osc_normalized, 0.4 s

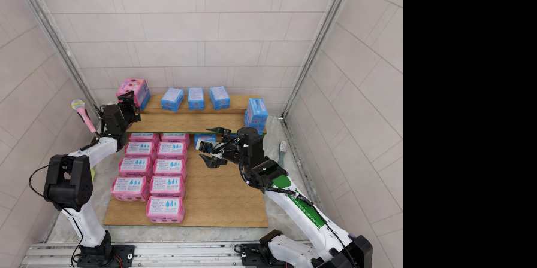R 306 -77 313, 61 74 -30, -68 29 -67, 92. L 584 251 276, 99 -13 -2, -2 0 -100, 92. Camera -105 -59 860, 64 0 -77, -1 -100 -1

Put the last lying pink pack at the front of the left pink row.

[0.000, 0.000, 0.000, 0.000, 0.000, 0.000, -0.99, 0.036, 0.001, 0.000, 0.000, 0.000, 0.000, -1.00]
